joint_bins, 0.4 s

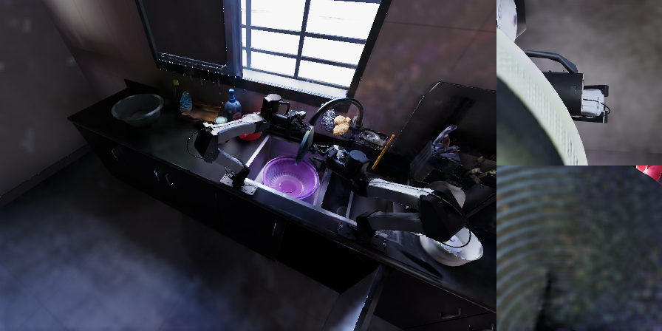R joints 56 56 21 34 -14 90, 157 0 446, 33 94 0, -1 0 -100, 65. L joints -28 53 47 2 61 -88, 162 52 550, 0 -100 -4, 2 -4 100, 8. Camera -573 -56 1068, 61 33 -73, 47 -88 -1

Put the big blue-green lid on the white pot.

128 128 128 135 128 128 61 129 128 128 129 129 128 0
